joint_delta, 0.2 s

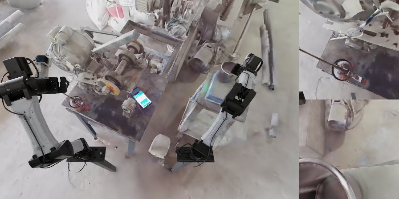R joints -35 131 109 -23 -13 2, 523 -631 117, 70 -22 -69, -45 -87 -18, 17. L joints 24 70 105 -88 16 19, 238 368 366, 63 -1 -78, 0 -100 1, 95. Camera -171 -41 978, 48 -1 -88, 0 -100 1

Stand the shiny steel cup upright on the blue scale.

R498485490486499498522
